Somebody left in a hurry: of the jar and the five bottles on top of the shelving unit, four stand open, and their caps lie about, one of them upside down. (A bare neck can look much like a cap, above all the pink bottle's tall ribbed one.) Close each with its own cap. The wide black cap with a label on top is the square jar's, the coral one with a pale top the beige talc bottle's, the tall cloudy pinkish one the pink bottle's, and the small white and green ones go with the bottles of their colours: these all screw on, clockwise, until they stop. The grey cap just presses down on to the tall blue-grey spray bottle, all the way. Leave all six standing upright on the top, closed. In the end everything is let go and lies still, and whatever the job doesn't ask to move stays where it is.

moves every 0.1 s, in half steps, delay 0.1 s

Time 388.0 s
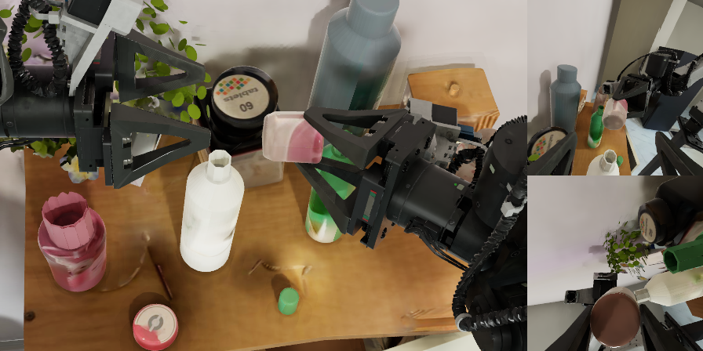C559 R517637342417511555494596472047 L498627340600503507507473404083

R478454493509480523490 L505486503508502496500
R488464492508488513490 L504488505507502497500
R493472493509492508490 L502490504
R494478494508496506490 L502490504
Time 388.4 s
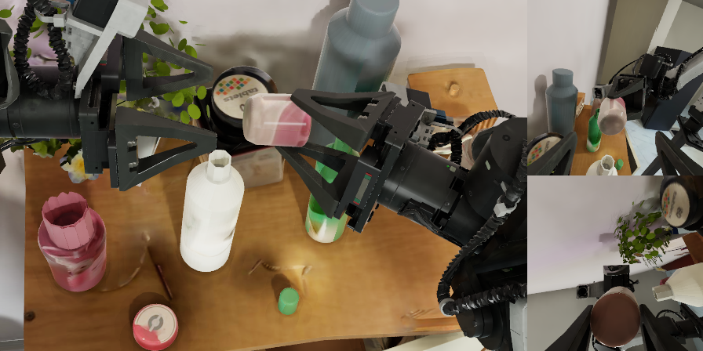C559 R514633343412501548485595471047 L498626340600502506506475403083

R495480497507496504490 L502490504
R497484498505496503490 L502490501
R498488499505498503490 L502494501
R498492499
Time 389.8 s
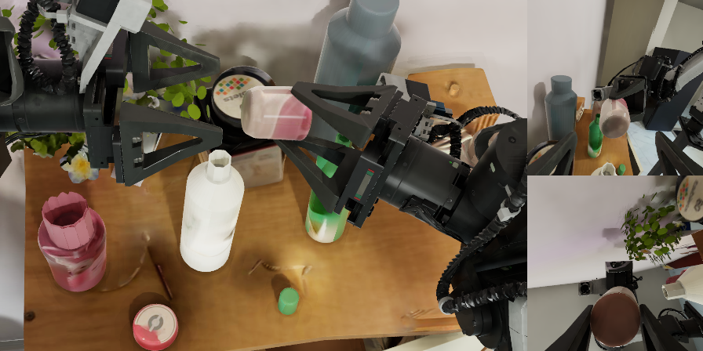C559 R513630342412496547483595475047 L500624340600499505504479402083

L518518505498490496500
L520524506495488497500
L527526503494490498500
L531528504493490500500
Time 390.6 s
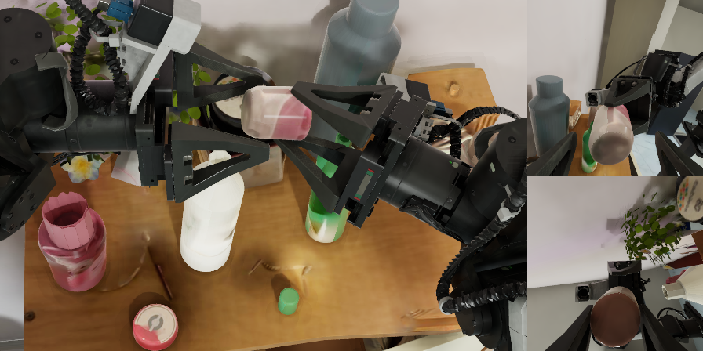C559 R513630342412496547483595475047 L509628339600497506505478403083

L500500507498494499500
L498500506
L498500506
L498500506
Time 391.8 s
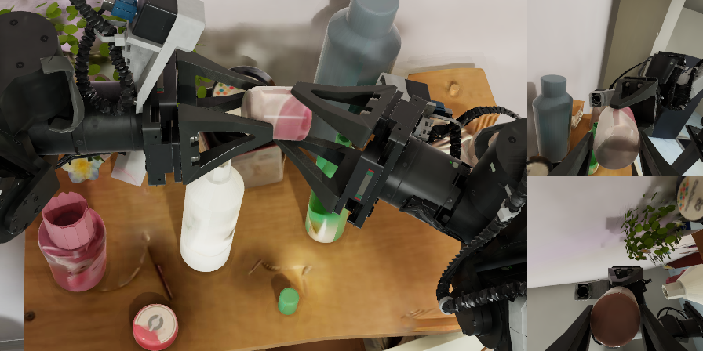C559 R513630342412496547483595475047 L510628341600497509508477403047

L499502497500502500485
L499502497500502500485
L499502497
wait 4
R500502500498500499536
R498502499498500499536
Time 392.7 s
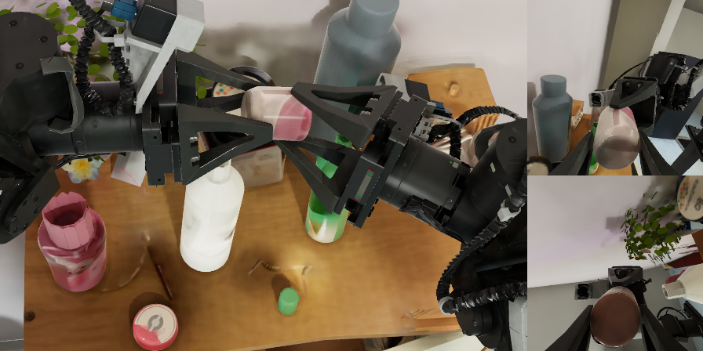C559 R513630342411497546483595474052 L510628340600497509508477403047

R498502499500500500525
L500504500
L499506502
L499504502
R500496500 L499504502
R500496500
R527514513505512489500 L483514508484492506490
R553534525510524478500 L464526514472486510490
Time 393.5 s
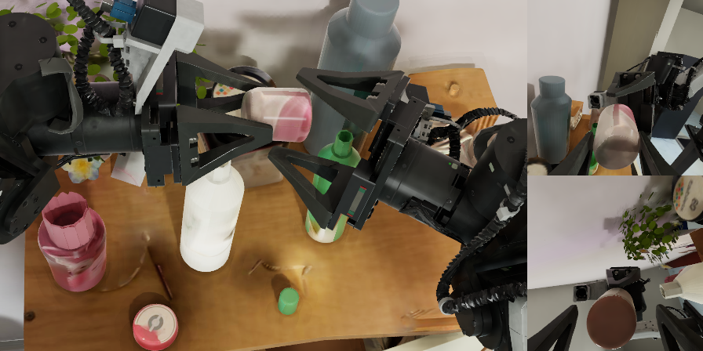C559 R513631342411497546483595474082 L510628340600496508507477403047

R540526491524542453500 L453524519450466514490
R522504452539556434500 L450506524438448517490
R492468425558560423500 L448492513433432518490
R475444426575558420500 L442498507428420522490
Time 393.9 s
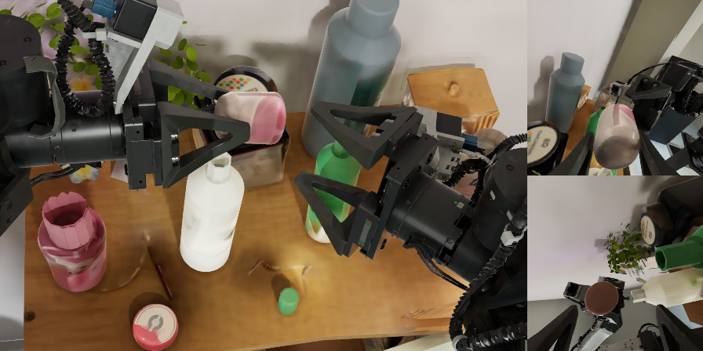C559 R518637338422511561500599483082 L504631342597506523523457413047

R471468457576562421500 L431524492420414526490
R473504480571570422500 L415546487414408529490
R467532488564572422500 L408554487409406528490
R466542487560574424500 L408546487407404527490
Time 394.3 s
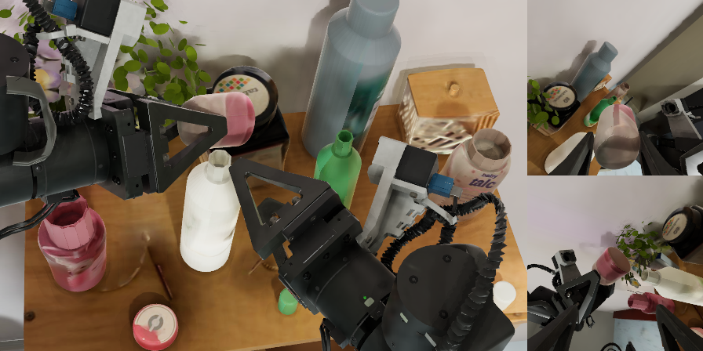C559 R505633325439510579536592516082 L496630338582528549555436446047

R472546470556574422500 L405542487409400528490
R477536451555576421500 L398542487411394530490
R451530451558568413500 L389536472420392533490
R423534461556564408500 L382530453425392537490
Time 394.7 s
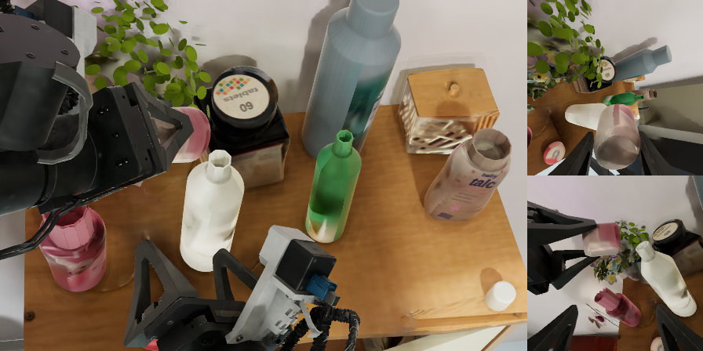C559 R493647316464507593575561525082 L488633336553561559573432504047

R403550493549558412500 L385524442428398536490
R402564514539556420500 L389518443428400536490
R424572524527546438500 L395532449425400537490
R440580522517534453500 L397540449421400536490
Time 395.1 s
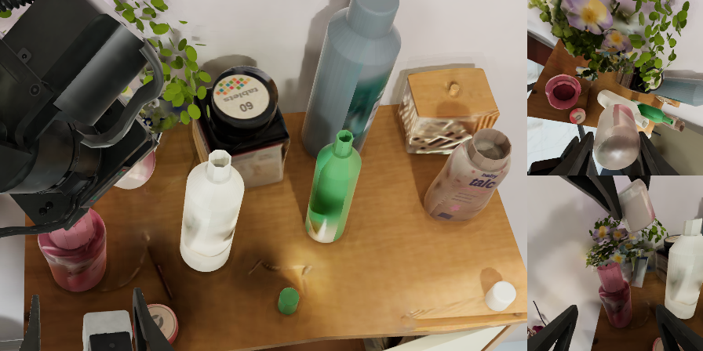C559 R472662313484494598597516517082 L479636332518586547566454559047

R474550521509524472500 L409536456430412533490
R491520528504516486500 L423524463441424528490
R501494520502510497500 L449514468458450523490
R500484514502506504500 L463510476471468519490
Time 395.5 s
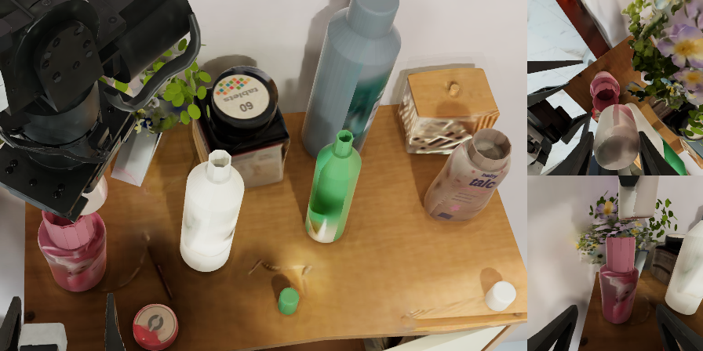C559 R467672317494490599600499506082 L470643331492598519539486591047

R501490510 L472502477481484514490
R500496507 L476494479489490509490
R500496507 L478486483493494507490
R500496507 L479486484493496507490
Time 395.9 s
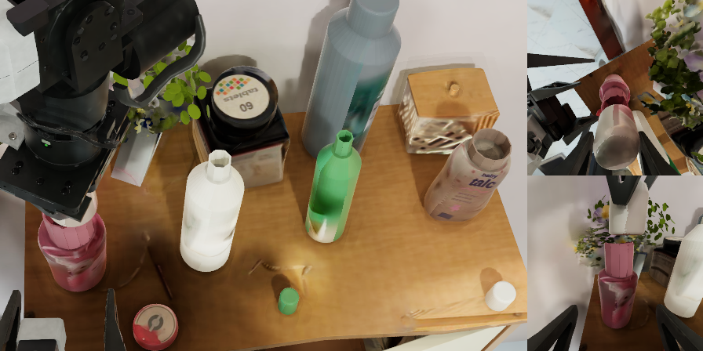C559 R467671317495489599600499505082 L468646330486599510531495595047

R500498507 L479486484493496507490
R499502504 L481486485493498507490
R499504502 L483488486494498506490
R498506499 L486494488496500507490
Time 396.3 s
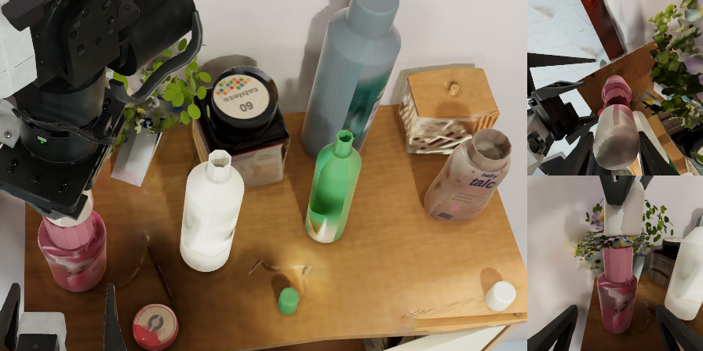C559 R467669318497489599600501503082 L467644329486599509530496595047

R498506499 L489498491
R498506499 L493498496
R498504499
hold
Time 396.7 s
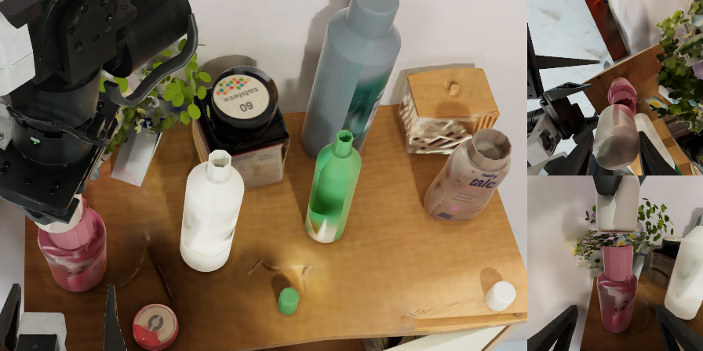C559 R467670318497489599600500503082 L466644328484598506529499596047

hold
hold
hold
hold
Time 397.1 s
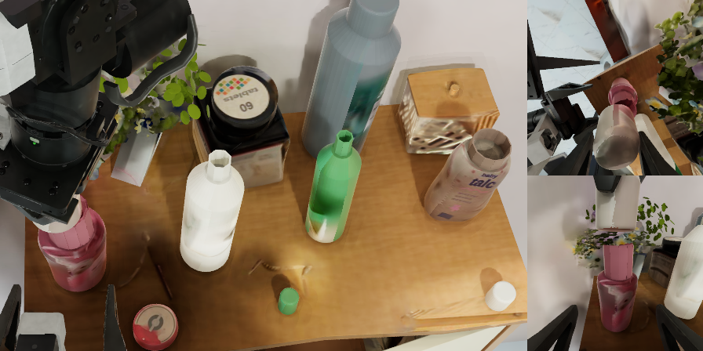C559 R467670318497489599600500503082 L466644328483598506530499596047

hold
hold
R498506518499498497500
R495512537499496497500
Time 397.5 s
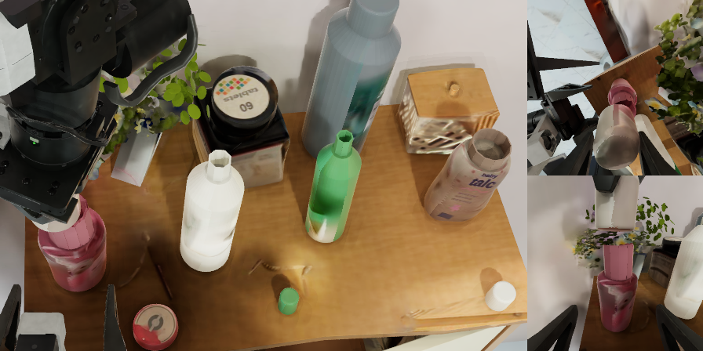C559 R467670318497489599600500503082 L465644328483598507530499596047

R495514559
R496512574
R498508568500498500500
R495502554
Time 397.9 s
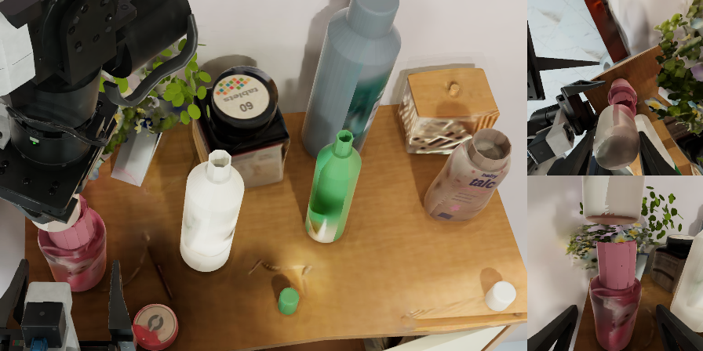C559 R467672327498490599600500502082 L465644328483598507530499596047

R491500528
R491502511
R488502499
R489500498
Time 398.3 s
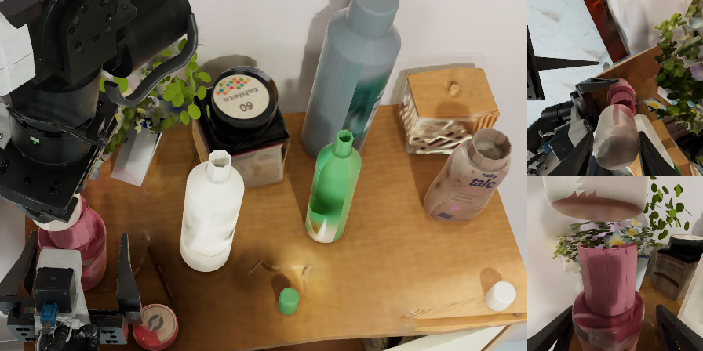C559 R468672333499490599600500501082 L466644328483598507530498596047

R491500499
R491500499
R494498498
R494500498
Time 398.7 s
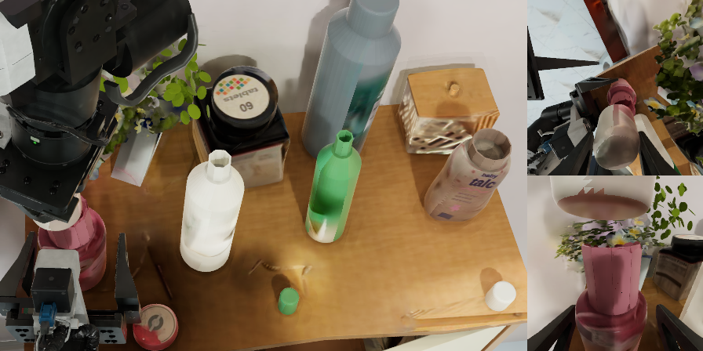C559 R468673333497490599600499502082 L466644328483598507530498596047

R497498498
hold
hold
R498500499502500501462
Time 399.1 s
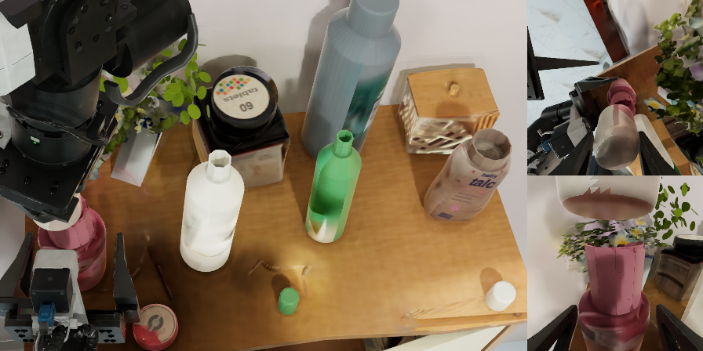C559 R467673333497490599600499503082 L466644328483598507530498596047

R500500500502502501462
R500498500502502501479
R501500498500502500483
R502500497500502500483
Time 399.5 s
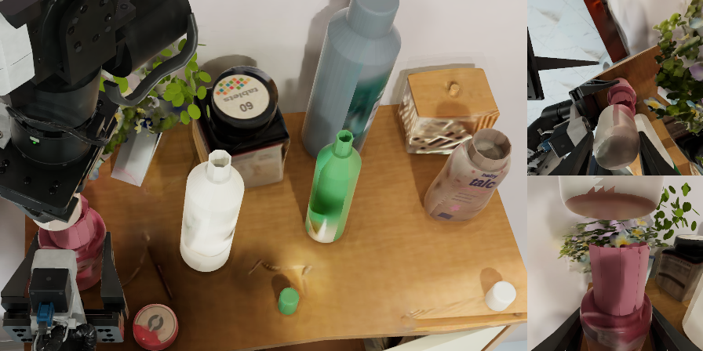C559 R467673333496489599600500504061 L466644328483598507530498596047

R504500498500502500483
hold
R503500499
R502494489
R501488481502502501490
R500496478
R499502480500500500490
R502502489
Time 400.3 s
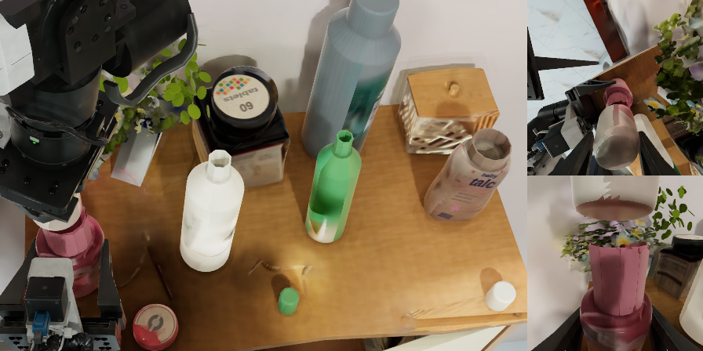C559 R466673331497489599600500503061 L466644328483598507530498596047

R507502497
R507502500
R507502500
R506502502
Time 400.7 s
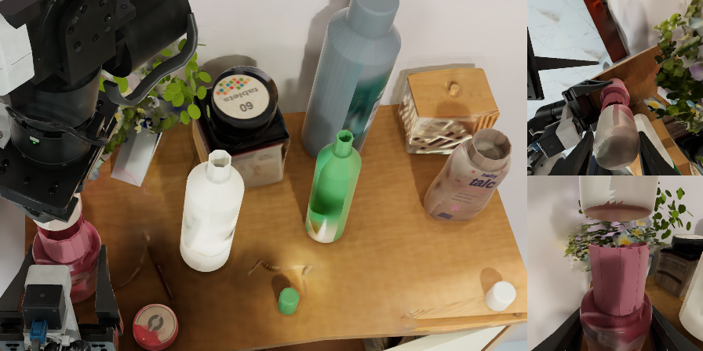C559 R466672329497489599600501503061 L466644328483598507530498596047

R503502502
R503502502
R503502502
R502502504
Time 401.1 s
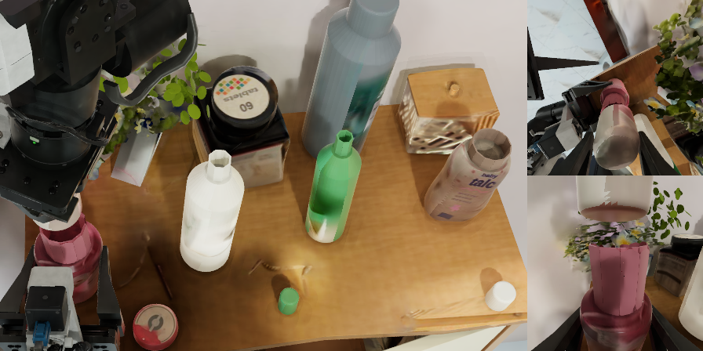C559 R466672329497488599600501503061 L466644328483598507530498596047

hold
hold
hold
L504506501504498498507
L509512501508496498500
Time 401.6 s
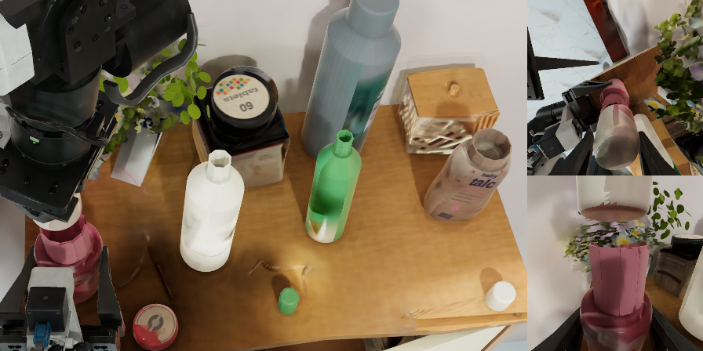C559 R466672329497489599600501504061 L466644328483598507530498596047

L510520499510498499500
L509522497509500501500
L507524500506500502500
L505524503
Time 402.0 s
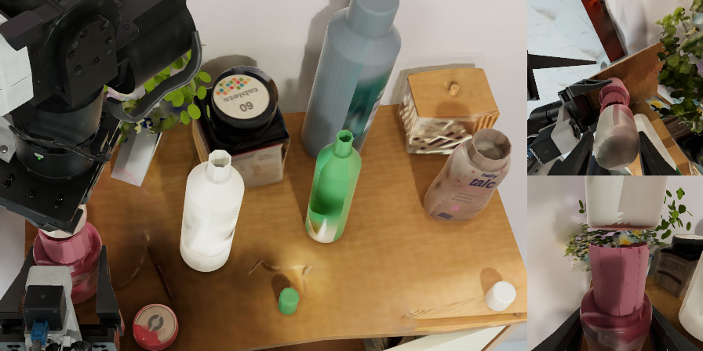C559 R466673329496489599600500504061 L467646327484598510529495595047

L502526504
L504530508
L505528503
L503522502503500499500
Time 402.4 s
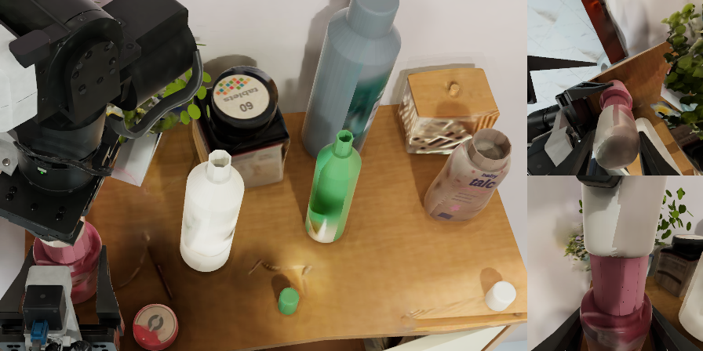C559 R466673329496489599600500504061 L466650327482598510529496596047

L503514502
L503510502
L503506502
L503506502
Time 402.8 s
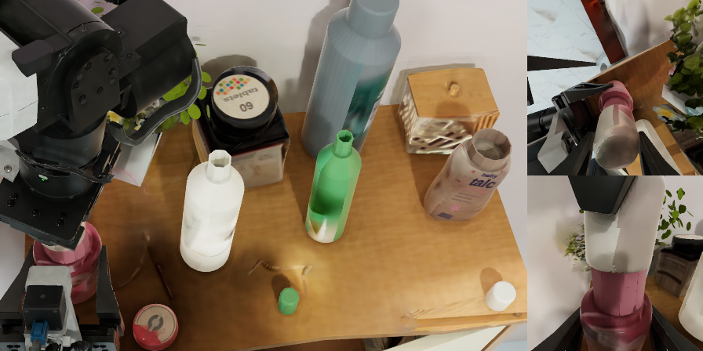C559 R466673329496489599600500504061 L466652327482598510529495596047

L503506502
L503506502
L503504502
L503502502
L503502502
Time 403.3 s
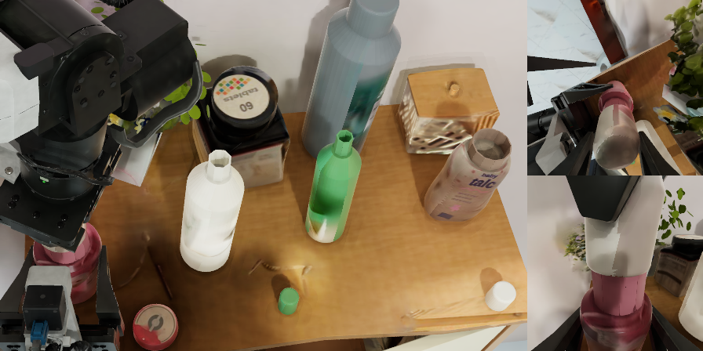C559 R466673329496489599600500504061 L466652327482598511529495596047

L503502502
L503502502
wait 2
R500500500500500500514 L506506506501500498500
R500502500500500500506 L507514507502500497500
R499500497504500501500 L507522507
R501488496514500507500 L504524508
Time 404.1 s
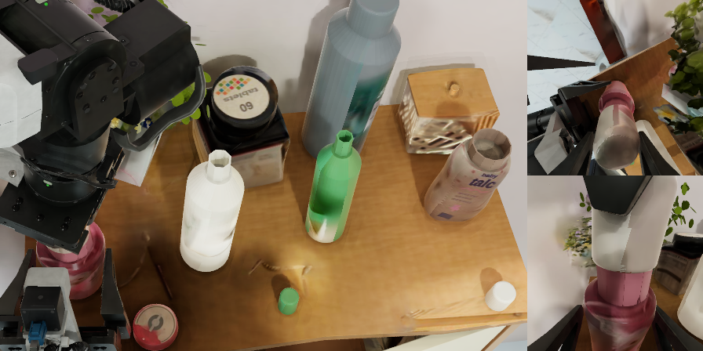C559 R466674329497491600600496503069 L466653327483598512529494595047

R499484494518498509500 L499528504
R499484494519498511500 L501536506497500498500
R498482496517498511500 L501544506
R495476497514496512500 L499550504493500500500
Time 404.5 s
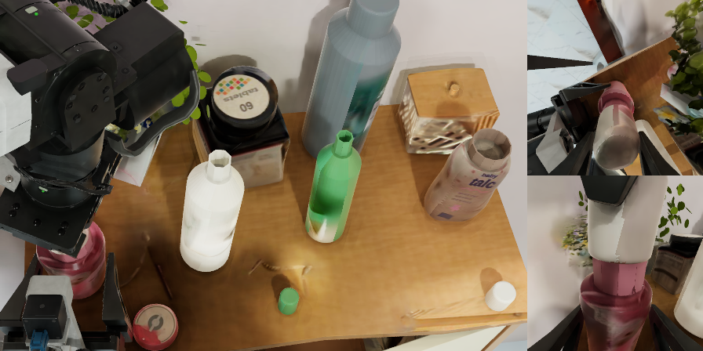C559 R467675329498487599600495502067 L466654327484598514529491595047

R497478498511496509500 L500554500491500503500
R497480498508496510500 L500558500488500504500
R496484499508496510500 L500558500488500504500
R496486499506496509500 L501556498487500506500
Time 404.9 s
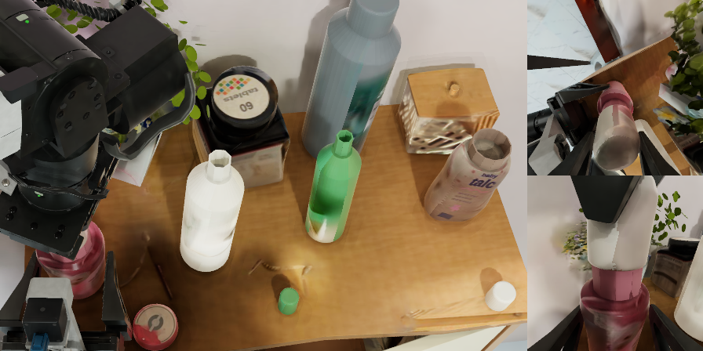C559 R467674329497484599600497502067 L466654327485598516529489595047

R496490499506498506500 L501554498487500506500
R498496499 L501556498485500504500
L501556498485500504500
L501556498485500504500
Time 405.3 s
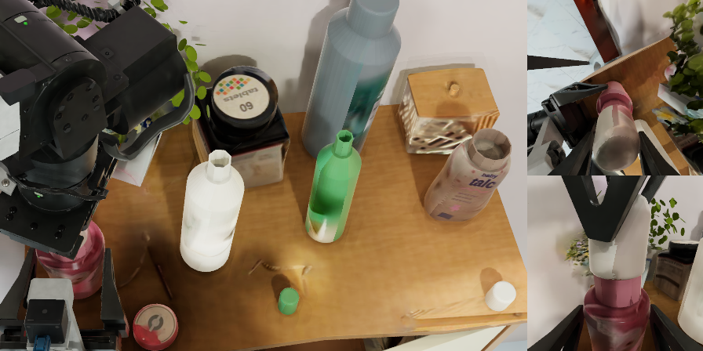C559 R467672329497482598600500503067 L466654327486598517529488595047

L502556497485500504500
L501556496485500504500
L502556497485500504500
L502556497485500504500
L502556497485500504500
L502556497484500506500
L502556497484500506500
R500500500 L500500500500500500500
L500500500
L499504502
L499506502
L499504502
R501500503 L499504504494498501500
R500500507 L499504509489498502500
R499498509 L501502510483500503500
R499498509 L502502511482500502500
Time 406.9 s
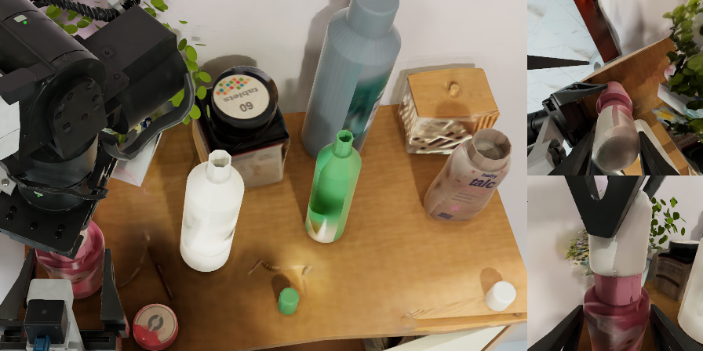C559 R466672329497482598600500503067 L466654327485598516529489595047

R499498509 L502500508482502502500
R498498506 L501500506483502501500
R499498504 L501500503486502500500
L500500500488502499500
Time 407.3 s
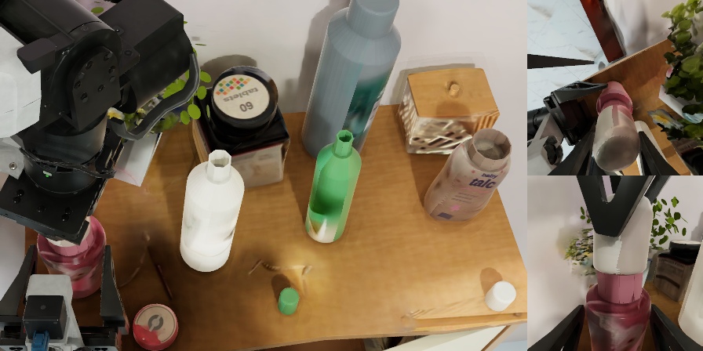C559 R466672329497482598600499503067 L466654329484598510528494596047

L501500498491502499500
L501498498493504500500
L501496498493504500500
L499496497494502501500
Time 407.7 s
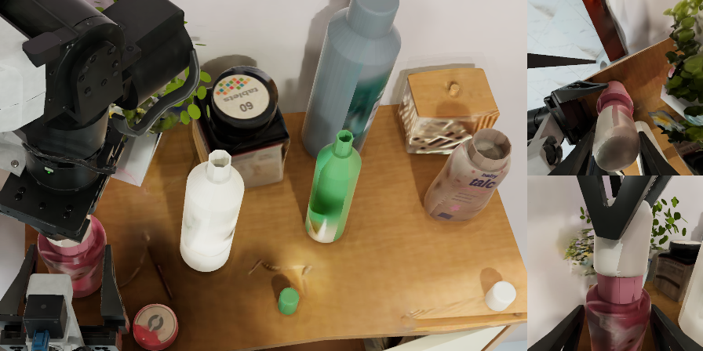C559 R467672330497482598600499503067 L467654329484598509528496596047

L498496496
L496498495
L498498496
hold
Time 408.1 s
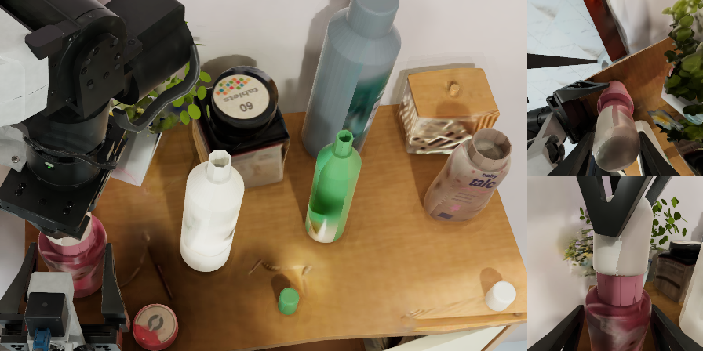C559 R467672330497482598600500503067 L466654329484598507529498596047

hold
hold
hold
R499500502502500501476
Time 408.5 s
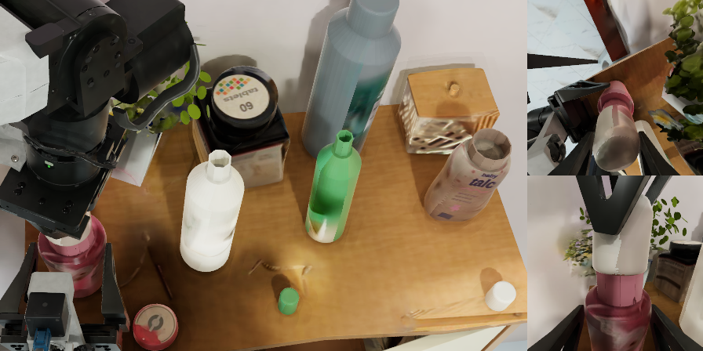C559 R467672330497482598600500503067 L466654329484598507529498596047

R501500503502500501476
R501500503500500500482
R502500501500498500482
R502500501500498500483 L504504505499522497500
